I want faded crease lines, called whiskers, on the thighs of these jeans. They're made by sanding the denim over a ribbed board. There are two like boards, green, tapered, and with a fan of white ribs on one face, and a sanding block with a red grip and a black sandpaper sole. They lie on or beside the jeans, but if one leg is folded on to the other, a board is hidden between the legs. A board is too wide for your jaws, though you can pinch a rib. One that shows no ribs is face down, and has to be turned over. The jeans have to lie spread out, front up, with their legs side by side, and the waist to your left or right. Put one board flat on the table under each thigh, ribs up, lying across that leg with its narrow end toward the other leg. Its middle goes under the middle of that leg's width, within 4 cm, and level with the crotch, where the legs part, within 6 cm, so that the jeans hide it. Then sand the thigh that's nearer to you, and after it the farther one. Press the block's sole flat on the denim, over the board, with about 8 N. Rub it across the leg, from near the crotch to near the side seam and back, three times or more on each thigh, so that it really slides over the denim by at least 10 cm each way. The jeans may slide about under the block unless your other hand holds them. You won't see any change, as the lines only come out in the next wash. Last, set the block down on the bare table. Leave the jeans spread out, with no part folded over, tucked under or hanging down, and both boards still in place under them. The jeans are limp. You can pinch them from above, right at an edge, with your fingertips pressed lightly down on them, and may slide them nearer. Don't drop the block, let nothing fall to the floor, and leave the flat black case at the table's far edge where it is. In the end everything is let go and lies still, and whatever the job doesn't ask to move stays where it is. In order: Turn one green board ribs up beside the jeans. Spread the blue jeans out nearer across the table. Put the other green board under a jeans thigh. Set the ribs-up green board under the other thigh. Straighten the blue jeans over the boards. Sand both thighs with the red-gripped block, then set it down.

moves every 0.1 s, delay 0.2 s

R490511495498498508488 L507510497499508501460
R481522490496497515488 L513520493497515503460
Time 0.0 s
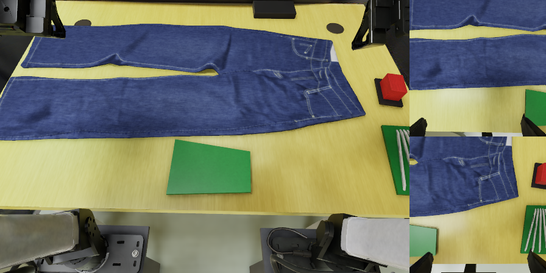C558 R571564331500590544600502496092 L433561335499586550600503499092

R472528487495495522494 L519525491497522504464
R469524487498495524500 L523522490500526504481
R466522487499495526500 L525520490501528504491
R465521488500495527500 L525521490500528503500
R465521489500495527500 L525522491500528503500
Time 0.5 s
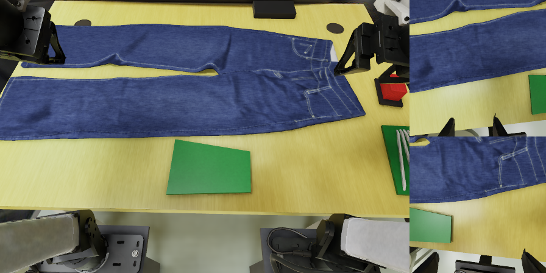C558 R564577326480592533598521498080 L437572332504590543598505480035

R465520490500494527500 L525523492500529503500
R465520490500494527500 L525522491500529503500
R465519491500495527500 L525522491500529503500
R466519490500495528500 L525522491500528503500
R467518490500496528500 L525523491500528503500
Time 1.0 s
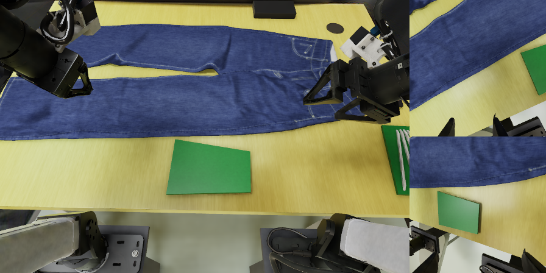C558 R552591319450584523586552499080 L445584328513593534586507449035

R467518491500496528500 L524523490500528502500
R468519492500496528500 L524523490500528502500
R468520492499496528500 L524523491500528502500
R468519492499496528500 L524523491500528502500
R469518493499496529500 L524524491499527502500
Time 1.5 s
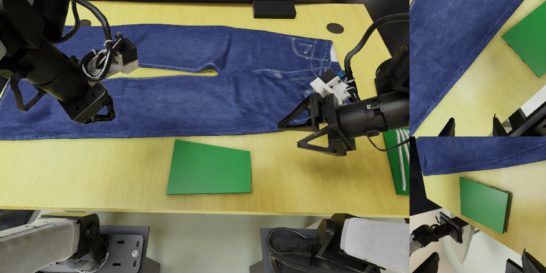C558 R540604313425564513565576497080 L454596323518596523563507423035

R470516493499496529500 L523526490498527502500
R476521496502498523500 L522527491497526502500
R482525499505500516500 L521527491497526502500
R488515501504501510500 L516518494498519501500
R492508501502501507500 L516519493498520501500
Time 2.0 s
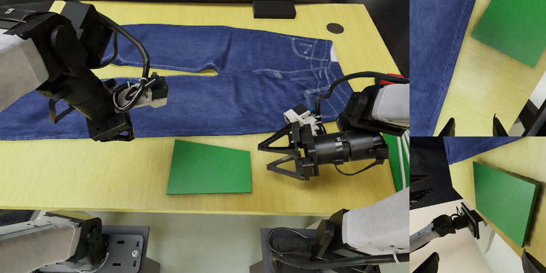C558 R530617308408540506539592493080 L462608319520597512534505406035

R495506503503501505500 L518522493498522501500
R496504503502501504500 L519526491497525502500
R496500502501500504500 L518526491496526503500
R497496503501500503500 L512516495498518502500
R497496503502500503500 L508516497500512501500
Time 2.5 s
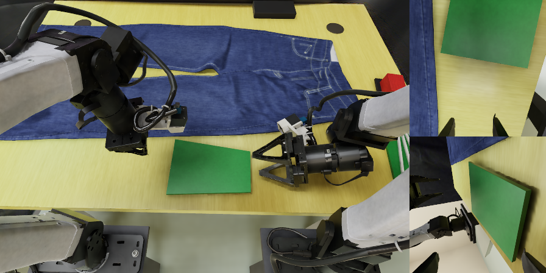C558 R528623307407535507535594494080 L469617316518598502507500400035

R498496504503500503500 L506517499501507500500
R498496504503500503500 L505519498500505500500
R498496504502501502500 L504517497499504500500
R499497504 L504513498499503500500
R500498503 L504510498500503500500
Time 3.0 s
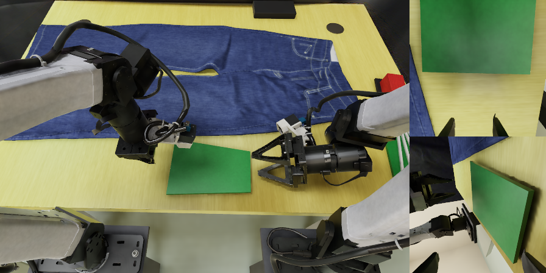C558 R528623307406533506533594494080 L471625315517599498495499400035

R500498502 L503507499
R500499502 L503507499
L503508500
L502510500
L502508499
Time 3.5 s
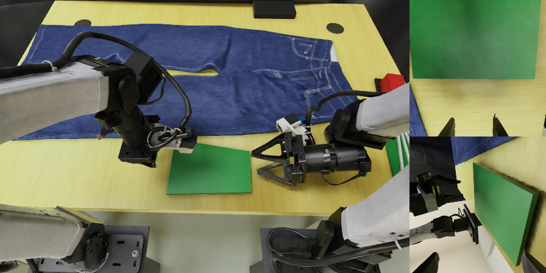C558 R528622308406532507532595495080 L472628314516599498493499400035

L502505499
L502502500
L502502501
L502502501
L502501500
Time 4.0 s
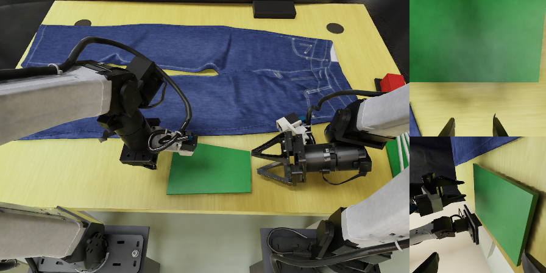C558 R528622308406532507532595494080 L472630314516599498493499400035

L502500499
hold
hold
hold
hold
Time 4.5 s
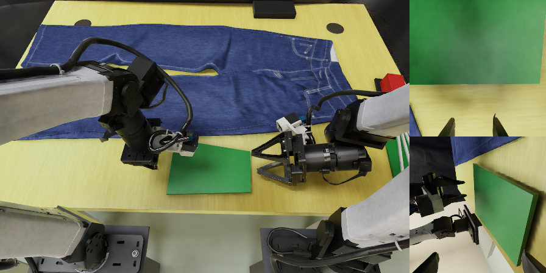C558 R528622308406532507532595495080 L472631314516599498492499400035

R500506499 L502505500
R499511499 L502509500
R499514497 L502511498
R498512494495500501500 L501507498
R498511493495500501500 L501505499
R498511494495500501500 L501505500
R497512493495500502500 L501506499
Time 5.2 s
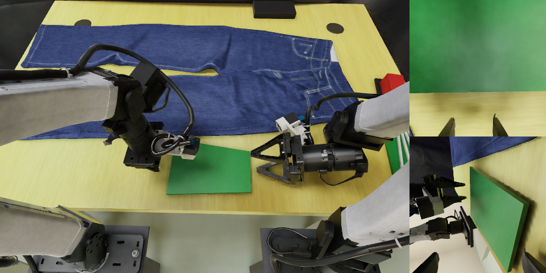C558 R528625310406533509533594499080 L473634314517599498491500400035

R497513492494500502500 L501507498
R497512493495500502500 L502507499
R498509493495500501500 L501505499
R498507493495500501500 L501502499
R498507492495500500500
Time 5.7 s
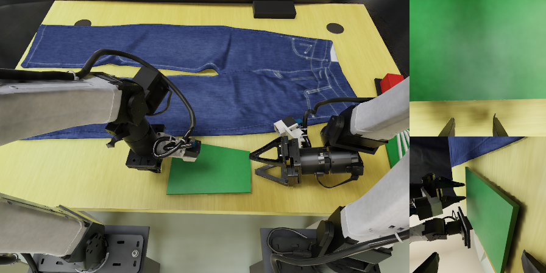C558 R527628310406532509532595499080 L473636314517599498490500401035

R499507492495500500500
R499507492495499500500
R499507492495499499500
R499507493496499499500
R500507493496499499500
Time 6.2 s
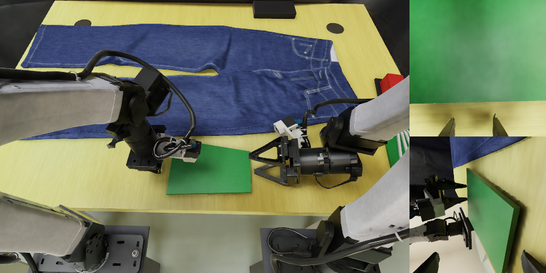C558 R527628310405531510531595499079 L473636314516599498490499400035

R500507492496499499500
R500506493497498498500
R500506494498498497500
R500506494499498497500
R500506494498498497500
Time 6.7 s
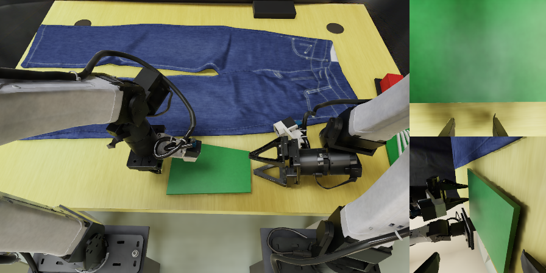C558 R527628310405530510530595497078 L473637314516599498492499400035

R500506494498498498500
R500506494498498498500
R500506494499498497500
R500507494499498497500
R500507494498498497500 L507500499
R500506493498498498500 L513500499
R500506493498498498500 L517500500
R500506494498498497500 L516498502
R500507494498498497500 L514496505
R500506494498498497500 L511495506
R500506494498498498500 L511495507
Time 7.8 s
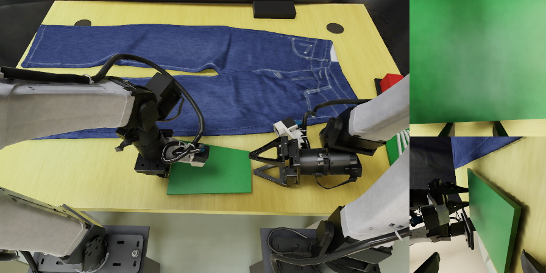C558 R527628310405530510530595497078 L478638312516599496490497401035

R500506494498498498500 L512495507
R500506494498498497500 L513495508
R500507494499498497500 L513495508
R500507494498498497500 L512495508
R500506493498498498500 L510496507
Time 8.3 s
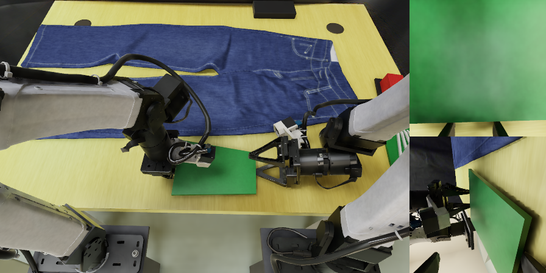C558 R527628310405530510530595497078 L481638311515599496491497400035

R500506493498498498500 L508496507
R500506494498498497500 L507495508
R500507494498498497500 L506495508
R500506494498498497500 L506495508
R500506494498498498500 L505496507
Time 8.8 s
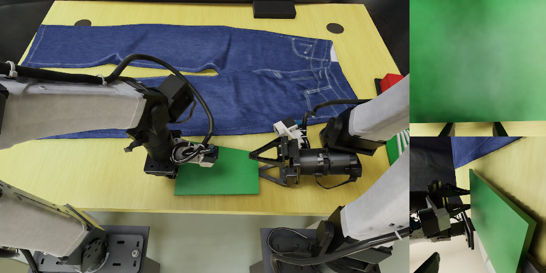C558 R527628310405530510530595497078 L482638311515599496491497400035

R500506494498498498500 L504496506
R500506494498498497500 L503496504
R500507494499498497500 L502497502
R500507494498498497500
R500506493498498498500
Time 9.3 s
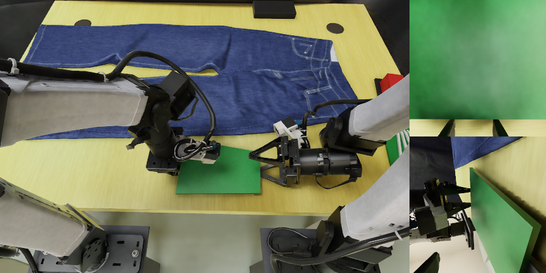C558 R527628310405530510530595497078 L483637313516599497492499400035

R500506493498498498500
R500506494498498497500
R500507494498498497500 L486495502500494499500
R500506494498498497500 L472491503500487499500
R498504494499498504460 L460487503500481500500
R496501494500498511460 L454488499499479501500
R496497498502499512460 L465497493497486502500
R500492510510502508460 L465498492497486502500
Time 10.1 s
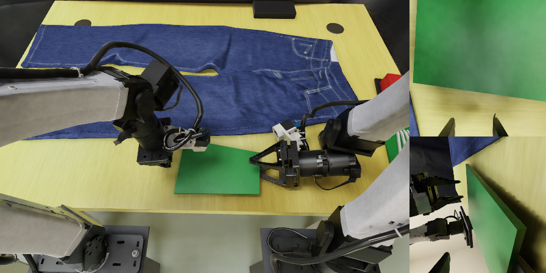C558 R526630307405529506529595492048 L477632317519598503505502400035

R500500500500500500472 L500500500500500500500
R500500500500500500491 L500500500500500500500
R500501499498501500491 L501502498
R500500500498501500491 L495502499
L496502498
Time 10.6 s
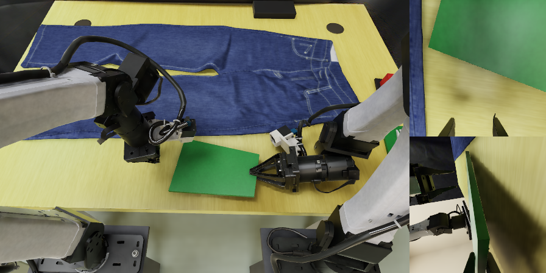C558 R526630305404527504527596493010 L472629318519598505514502401035

R500485500 L483496502498492501500
R500470500 L470490506498484501500
R500470502 L471490507499485501500
R501465510505502502491 L473488507501486500500
R501459512505503505491 L472487506501485500500
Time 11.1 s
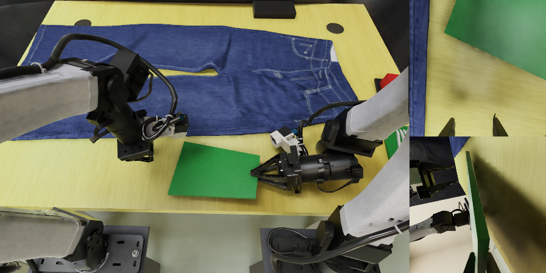C558 R526626303404529501528595488010 L467628319519598505523500403035

R501454515508503505491 L470487506500484500500
R501464517511504504491 L479490504500489500500
R501467517512504505491 L488494502500494500500
R501467515509504506491 L494497499
R501467515510504505491 L495498498
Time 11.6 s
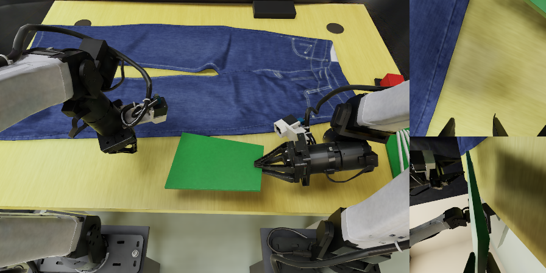C558 R526615303404527500527595487010 L458624322518598508540500408035

R502470517512505505491 L495498498
R501472516511505504491 L495498498
R501475515509505504491 L496498499
R502476514509505504491 L498499499
R501476513508505505491 L498499499
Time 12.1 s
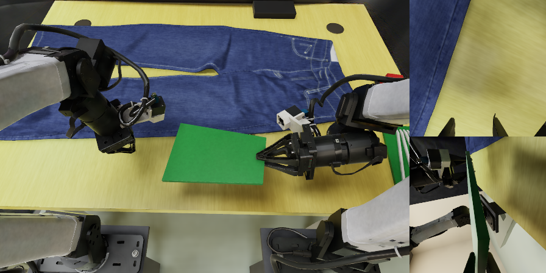C558 R526608304403525500525596489010 L457624321518598508541500409035

R501477513508505505491
R502477514509505504491
R502480514509505504491
R502482513509505503491
R501484513508505503491
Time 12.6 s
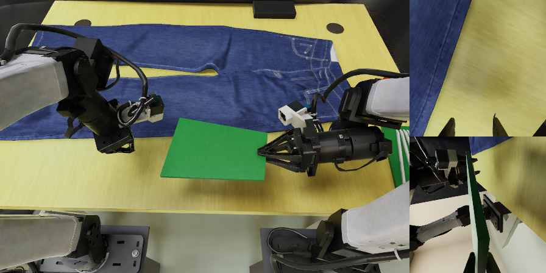C558 R526604304403524500524597489010 L457623321518598508542500409035

R501484512507505503491
R502485513506505504491
R502486513506505504491
R501488510506504503491
R501492507504503502491
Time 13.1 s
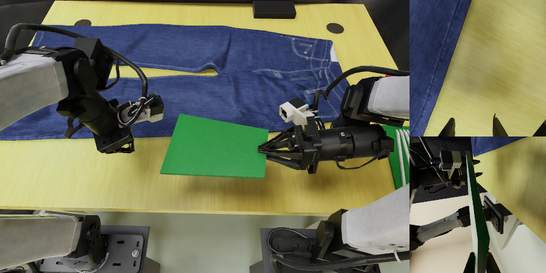C558 R526603306403523502523597492010 L457623321518598508542500409035

R501495504502502501491
R501498502
hold
hold
hold
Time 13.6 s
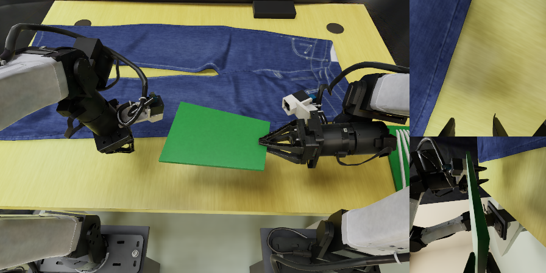C558 R526600308402520506520598495010 L457623321518598508542500409035

hold
R500486499 L486499505500503500500
R500471499 L472498510500506499500
R500466501 L468497514501509498500
R501480501519496498491 L468500514500513497500
R501494501534493497491 L469500514500516495500
R500501500542491496491 L471500513501516495500
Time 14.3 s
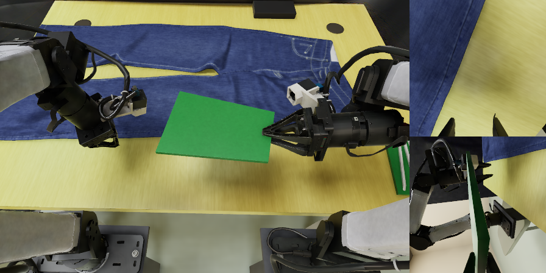C558 R526591308402520506520598496010 L446622324517598509542501409035

R500502500555488495491 L485501510501514495500
R500502500565486495491 L498502505501511496500
R500502501574484494491 L505503503500507496500
R500502501578483494491 L505503501500504497500
R498502515562488489491 L505503501499503497500
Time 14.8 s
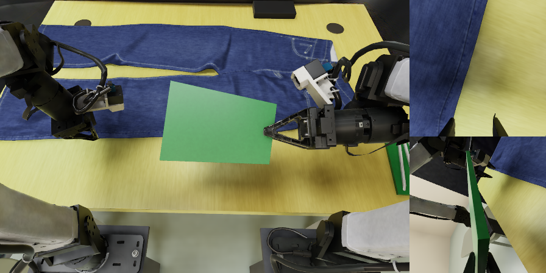C558 R526590308402521506521582554009 L436621328520598508531501405035

R496502529546495486491 L505503501499502497500
R493498536526501485491 L504503501499501497500
R491498533507505487491 L503502501
R491502534499508488491 L502501501
R492505536498510488491
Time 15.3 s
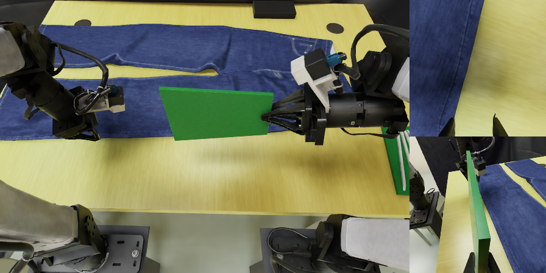C558 R526590319406530517520506598009 L437622328522597507529500404035

R493506537499511487491
R493507538502512486491
R494506541506512485491
R495506544508512484491
R497508546510512484491
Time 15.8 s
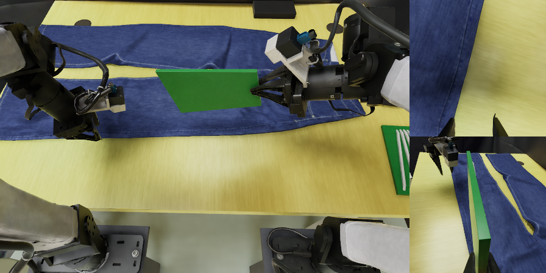C558 R523590335415542531527486595009 L438622328523597507529500404035

R497510547511512483491
R498511547512512483491
R498510548514512483491
R499510548516512482491
R499510547517512481491
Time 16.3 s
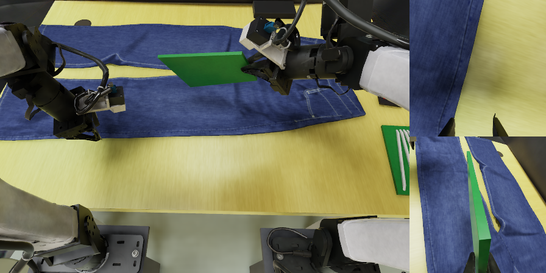C558 R520591351427549548531461587009 L438622328523597507529500404035

R499510549517512481491
R499510552518512481491
R501508539513510486491
R502509537513510486491
R500508542516510485491
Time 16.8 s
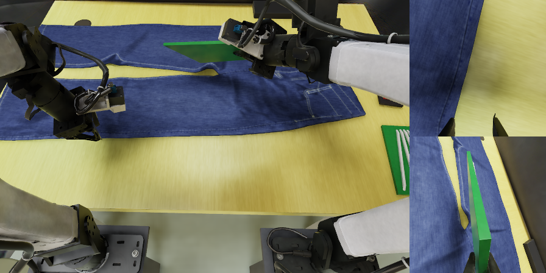C558 R518595367442550564527437573009 L438622328523597507529500404035

R497510548519510483491
R498515548518511482491
R500516546518512481491
R500514546519513481491
R500514544520513481491
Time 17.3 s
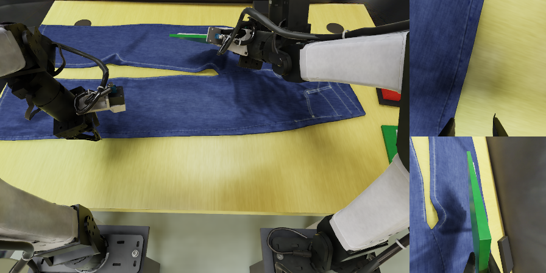C558 R516600383455544578518419556009 L438622328523597507529500404035

R501515542520513481491
R502519536518513482491
R502521532516513483491
R503525524511510488491
R502526517506508493491
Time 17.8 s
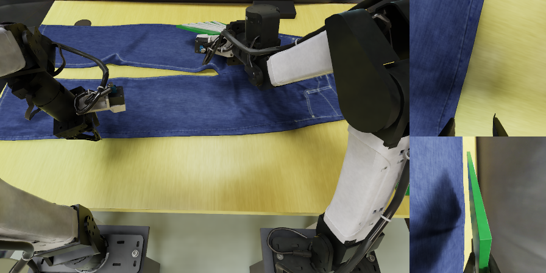C558 R515606398469529590503405532009 L438622328523597507529500404035

R502524512503507497491
R501513509503506499491
R501509507503506500491
R501509505503506501491
R501512505503506501491
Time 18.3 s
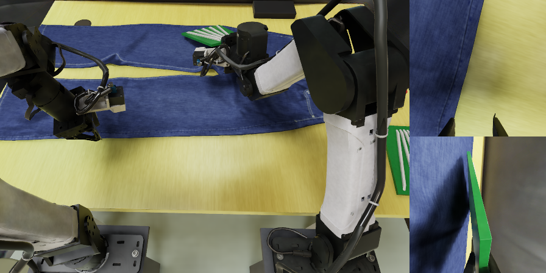C558 R515616403474527593495404527009 L438622328523597507529500404035

R501513504502505500491
R501514503501505500491
R501516502500505500491
R502518501500505501491
R502520501500506501491
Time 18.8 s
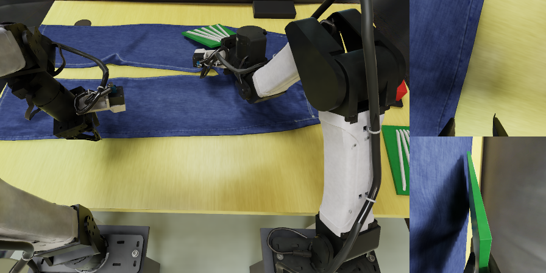C558 R515618404474524594495403524009 L438622328523597507529500404035

R502519500499505501491
R502517499498505500491
R502516499498505500491
R502516499498505500491
R502515499498505500491
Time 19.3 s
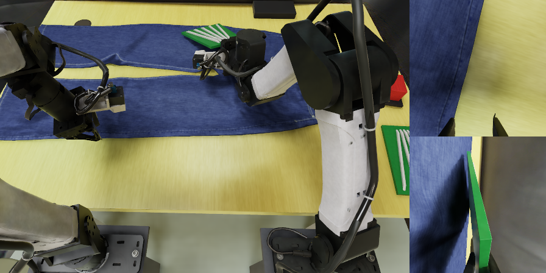C558 R514619404474522594495403522009 L438622328523597507529500404035

R502516499498505500491
R502514499498505500491
R503513499497505500491
R504512499497504501491
R505510499497503501491
R505509499497502501491
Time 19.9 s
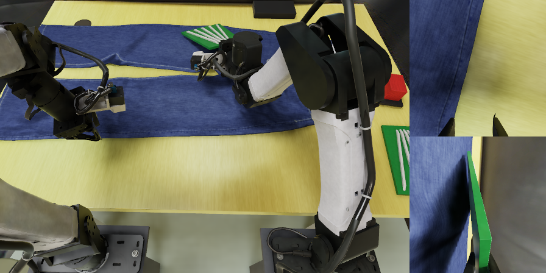C558 R514620405476522595495402521009 L438622328523597507529500404035

R504507499
R503506499
R502505499
R501504498
R501503498
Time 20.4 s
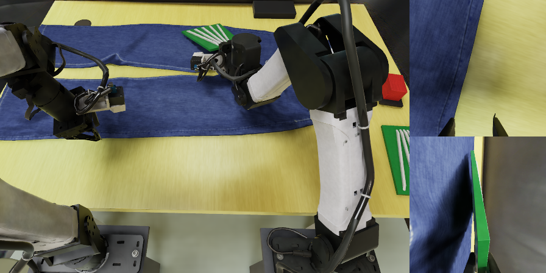C558 R514621405478523595497403523009 L438622328523597506529500404035

R500502499
R500502499
hold
hold
hold
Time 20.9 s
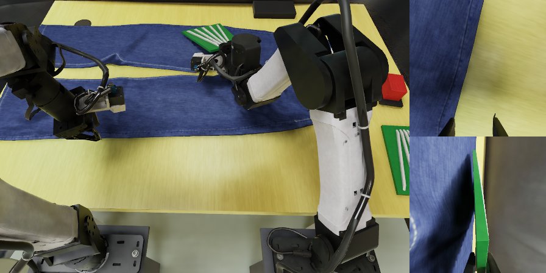C558 R514622404478523595497403523009 L438622328523597506529500404035

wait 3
R500504500498500500540
R500506501496500500540
R500502504497500501540
R498488508500500503532
R498488508500500503524
R498493505500499503509
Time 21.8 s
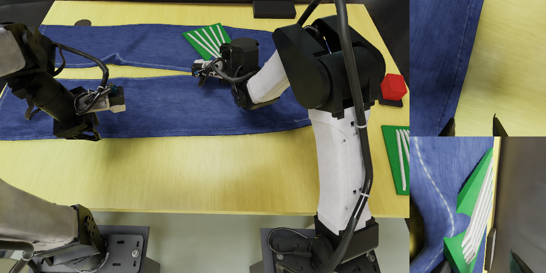C558 R515627404480531593495405530063 L438622328523597506529500404035

R500496495
R502496487
R504498480
R505498476
R506488477497500506500
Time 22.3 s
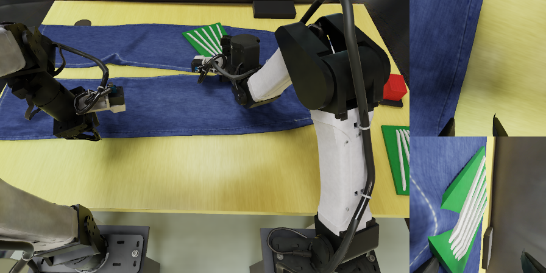C558 R516625403480530593497405530079 L438622328523597506529500404035

R506478477495502511500
R511466479494505516460
R516456481496507520460
R514449490502507519460
R519442493506508517478 L503488501
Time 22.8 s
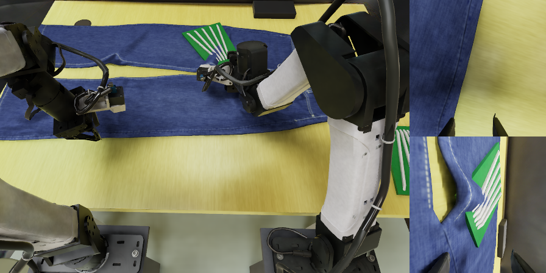C558 R519627392481540590502409541058 L438622328523597506529500404035

R524448488504508515490 L506475501
R530454483503509514500 L507466503
R521455491506507512500 L506473504
R520458490506507511500 L518485506504503497500
R523464486504507511500 L531496506503506494500
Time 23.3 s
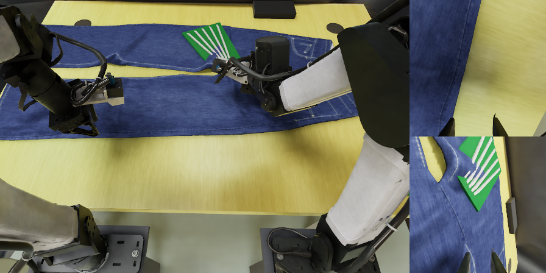C558 R531620382488547588523416548018 L439615328524597504528497404035

R528465483503508511500 L540500507503507492500
R528463485504509513500 L544503507502506490500
R527464485503510514500 L546507506501505489500
R525467485503510514500 L546511503499505489500
R526468484503510514500 L546514500498505489500
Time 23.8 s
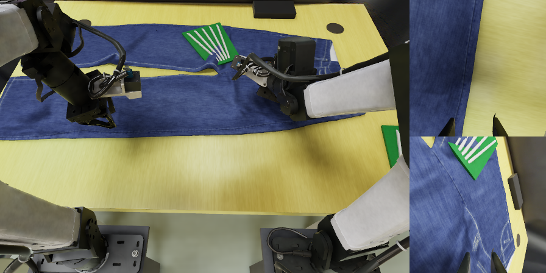C558 R543618373496553585537422550018 L450613332529596506519501402035

R527469482503509514500 L545516497496505489500
R528470481503509514500 L545517496495505489500
R517470491506505511500 L532514493495503492500
R516472491506505511500 L531514493495503492500
R520476486504505511500 L534515495496504491500
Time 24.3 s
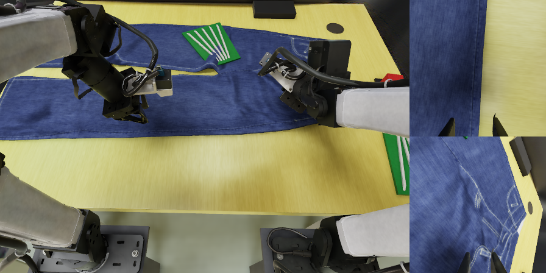C558 R557616362504560580556432548018 L467617337539592506509503400035

R526475481503507511500 L540517495496506490500
R517472490506504509500 L531515492495504492500
R516473491506504509500 L521519490495502494500
R520476487504505510500 L514524490495500495500
R527476483503507511500 L512530489494500496500
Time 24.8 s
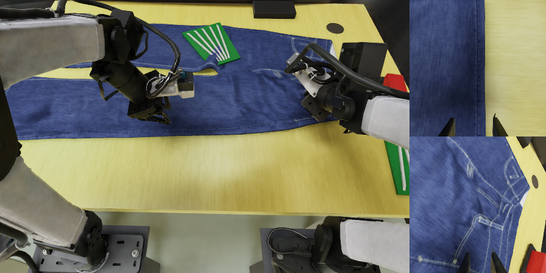C558 R568615354508566574568442544018 L479620339546589504502503400035

R518473492506504508500 L510525487494500497500
R517471494507503508500 L507519487495500498500
R520471492506504508500 L505515487495500498500
R528468489506506508500 L503515488495500498500
R520463500510503505500 L503514488495501498500
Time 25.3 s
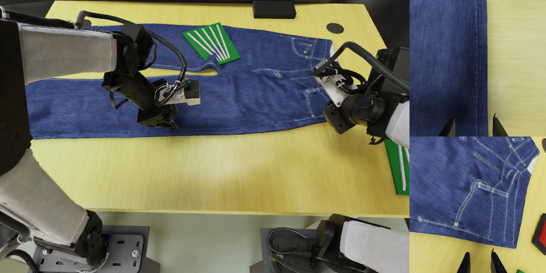C558 R579618342509575565581456540018 L482627340548588504502503400035

R521462501510502504500 L503511488496501498500
R525464497508503504500 L503508488496501498500
R532465493507505504500 L503508488496501498500
R524465501509501501500 L503507488496501498500
R524469500508501502500 L503507488496501498500
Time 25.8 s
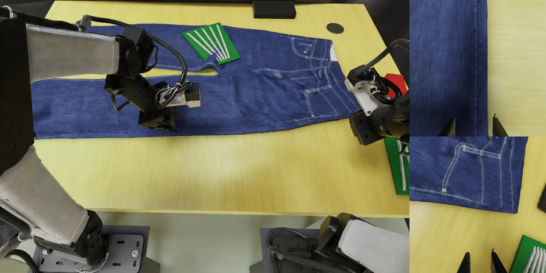C558 R590618332509581557591470528018 L482629339548588503502502400035

R528472495505502503500 L503506491497500498500
R534473492504504504500 L502503495
R537473492504505503500 L501501497
R538476492503506503500
R532477496504504501500
